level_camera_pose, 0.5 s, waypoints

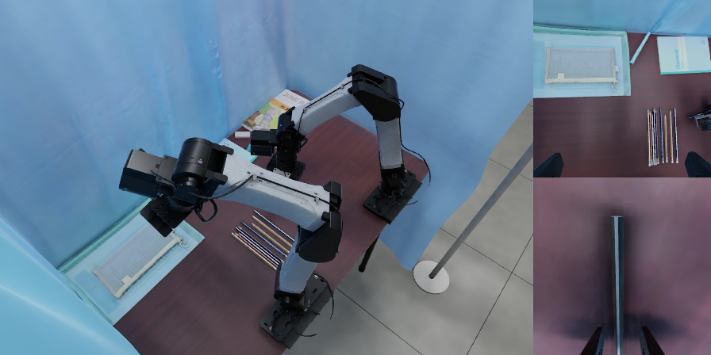R 44 986 720, -1 100 0, -90 -1 43, 31. L -190 668 443, -30 85 43, 66 -14 74, 94. Camera 1005, -1 80 60, 100 1 0
R511746430499600500410499543031 L453667361470585543566486574094

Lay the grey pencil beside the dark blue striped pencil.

R511748430501600500410501543032 L453667361470585543566486574095
